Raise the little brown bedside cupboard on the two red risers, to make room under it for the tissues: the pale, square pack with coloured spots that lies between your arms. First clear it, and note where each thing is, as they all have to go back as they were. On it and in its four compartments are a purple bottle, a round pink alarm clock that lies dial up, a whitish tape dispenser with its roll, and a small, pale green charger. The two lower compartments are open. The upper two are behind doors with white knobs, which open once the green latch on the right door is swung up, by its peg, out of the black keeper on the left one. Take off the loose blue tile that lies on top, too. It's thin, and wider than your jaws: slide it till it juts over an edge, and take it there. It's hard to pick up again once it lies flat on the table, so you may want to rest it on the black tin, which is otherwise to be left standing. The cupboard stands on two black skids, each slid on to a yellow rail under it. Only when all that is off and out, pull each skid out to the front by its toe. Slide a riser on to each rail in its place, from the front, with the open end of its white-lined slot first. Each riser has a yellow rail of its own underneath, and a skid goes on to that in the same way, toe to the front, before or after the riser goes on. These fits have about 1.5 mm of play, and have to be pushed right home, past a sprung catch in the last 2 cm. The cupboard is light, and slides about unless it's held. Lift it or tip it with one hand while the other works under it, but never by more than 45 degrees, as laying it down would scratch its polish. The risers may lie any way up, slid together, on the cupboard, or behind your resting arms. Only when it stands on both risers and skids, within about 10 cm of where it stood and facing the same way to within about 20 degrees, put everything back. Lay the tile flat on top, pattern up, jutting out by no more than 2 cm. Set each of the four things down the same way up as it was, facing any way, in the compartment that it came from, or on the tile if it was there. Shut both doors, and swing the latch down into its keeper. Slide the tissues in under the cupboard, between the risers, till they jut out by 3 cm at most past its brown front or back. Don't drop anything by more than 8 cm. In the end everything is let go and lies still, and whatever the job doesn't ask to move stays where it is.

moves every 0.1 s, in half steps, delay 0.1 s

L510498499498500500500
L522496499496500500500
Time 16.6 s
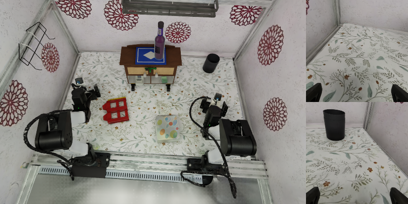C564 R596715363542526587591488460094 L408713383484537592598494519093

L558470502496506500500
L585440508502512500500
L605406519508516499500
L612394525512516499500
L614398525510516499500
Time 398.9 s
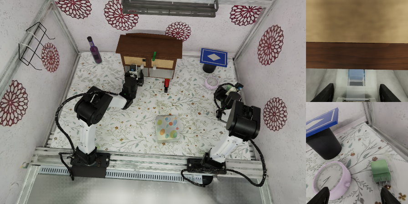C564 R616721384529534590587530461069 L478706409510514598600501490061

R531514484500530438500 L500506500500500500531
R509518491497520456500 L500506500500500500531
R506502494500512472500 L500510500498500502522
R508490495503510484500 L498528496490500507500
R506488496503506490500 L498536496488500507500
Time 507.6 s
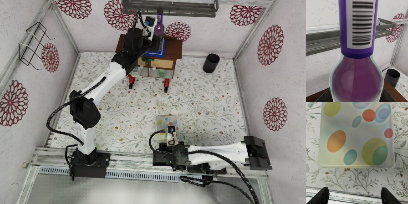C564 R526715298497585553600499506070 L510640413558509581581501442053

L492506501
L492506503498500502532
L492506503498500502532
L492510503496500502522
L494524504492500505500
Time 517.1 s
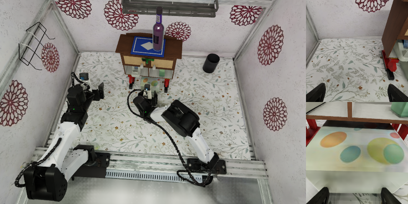C564 R499730388512533594599497489070 L428684370507535594600500493083

R492490569500502502500
R494490557500500504500
R496492536
R493492522
R493494516
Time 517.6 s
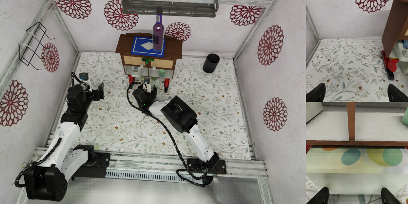C564 R498729397515532594599499485070 L428684370507535594600500493083

R493492516
R492490507
R492486497
R493482480
R492480468500498502500
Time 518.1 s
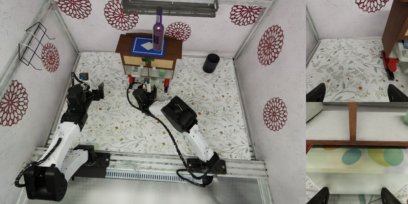C564 R498730397514533593599498485070 L428684370507535594600500493083

R496474462
R490456465504502506500
R490444475509502509500
R493444482509502509500
R497452484507502508500
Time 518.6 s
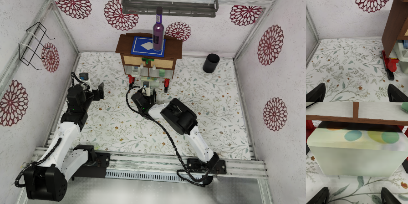C564 R498732391514535593599495487070 L428684370507535594600500493083

R495454484507502508500
R493454482505500508500
R491454481505500508500
R493456486507500508500
R495458492507500508500
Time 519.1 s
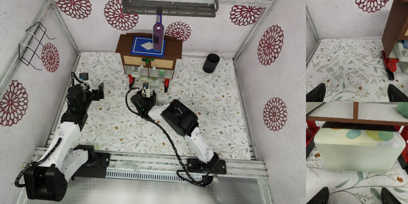C564 R497730388514535593599496487070 L428684370507535594600500493083

R498462496507500508500
R498460498507500508500
R496456500507500508500
R496456500507500508500
R494460500507500508500
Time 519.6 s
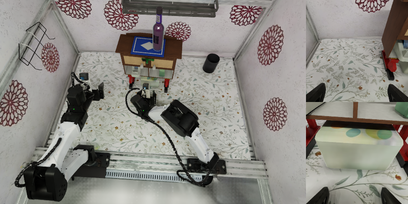C564 R497729387514535593599496487070 L428684370507535594600500493083

R496476500504500506500
R498494498
R500506498
R500506498
R500504500
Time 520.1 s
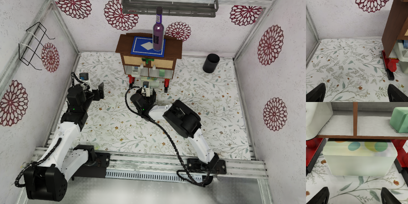C564 R497724387513533594599499487070 L428684370507535594600500493083

hold
hold
R500504500
R500504500
R500504500
R500504500
R500504500
R500504500
R500504500
R500504500
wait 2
R500504500
hold
R510496497500498500511
R522488495500498500511
R557468482500496500506
R583438477502492502500
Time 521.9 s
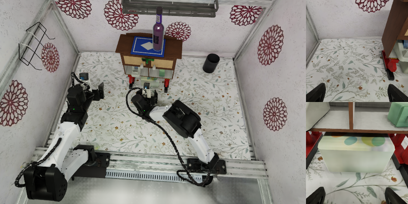C564 R499727385513534593599497487080 L428684370507535594600500493083

R606408473504492504500
R617396478504492506500
R617406474502490504500
R616420468500486502500
R616432464496484498500
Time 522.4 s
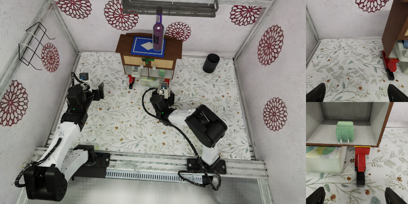C564 R524714377512535593599497488080 L428684370507535594600500493083

R614436460494482496500
R610440459494482496500
R607448455490480495500
R605456453488478495500
R603462451486476495500
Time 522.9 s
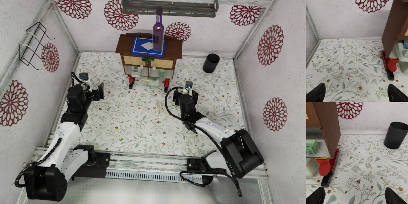C564 R551698370510534594599500490080 L428684370507535594600500493083

R605460449488476495500
R603458449488478497500
R588462460494486496500
R570462473498492498500
R527470490500488498500
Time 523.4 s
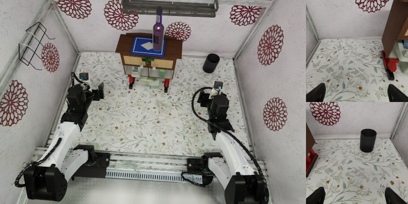C564 R579687361512534593599500487080 L428684370507535594600500493083

R500474498500486498500
R486478501502486498500
R488478501504490498500
R490476501506492498500
R492474503506494498500
